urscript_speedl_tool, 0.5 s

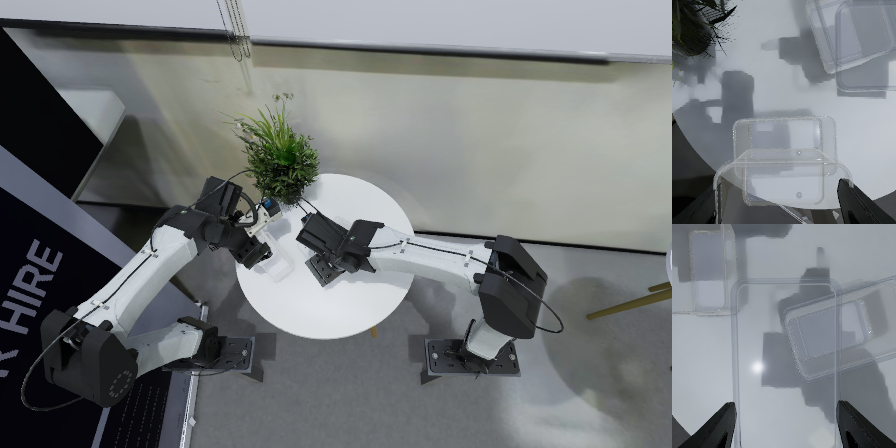R -33 776 329, -23 92 31, 78 -2 63, 71. L -200 753 367, 32 91 27, 63 1 -78, 77. Camera 886, -2 87 48, 100 2 0

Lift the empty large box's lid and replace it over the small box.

speedl(in_tool([-0.006, -0.008, 0.020, 0.00, 0.00, 0.00]), a=5) # right
rq_move(73) # right
speedl(in_tool([0.000, 0.000, 0.006, 0.00, 0.00, -0.01]), a=5) # left
rq_move(59) # left
